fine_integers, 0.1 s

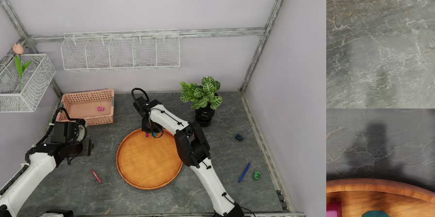R 438 -17 34, 23 -3 -97, -4 -100 2, 23. L 307 274 131, 56 -6 -83, -11 -99 0, 52. Camera -121 -68 876, 64 0 -76, -2 -100 -2
43765,-1684,3407,30917,-534,3603,2296,30650,27362,13115,29655,-1597,9140,5179

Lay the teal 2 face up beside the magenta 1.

44000,-1505,2559,30984,-464,3713,1916,30651,27362,13115,29651,-1597,9151,5206
